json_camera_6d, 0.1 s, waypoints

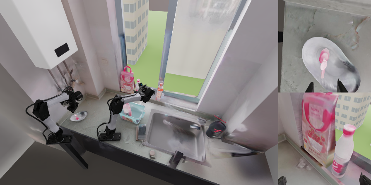R -7 -30 1315, -41 -47 78, 91 -32 28, 91. L -651 184 1280, -28 66 70, 20 -67 72, 27. Camera 1165, 0 -72 -70
{"right": {"position": [-0.007, -0.030, 1.315], "rotation": [-0.121, -0.819, -0.561, 0.905, -0.323, 0.277], "gripper": 0.091}, "left": {"position": [-0.651, 0.184, 1.280], "rotation": [-0.941, -0.333, -0.054, 0.196, -0.670, 0.716], "gripper": 0.027}}

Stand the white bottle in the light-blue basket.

{"right": {"position": [0.014, -0.036, 1.379], "rotation": [-0.079, -0.851, -0.519, 0.906, -0.278, 0.319], "gripper": 0.092}, "left": {"position": [-0.651, 0.185, 1.280], "rotation": [-0.939, -0.341, -0.046, 0.205, -0.663, 0.720], "gripper": 0.026}}
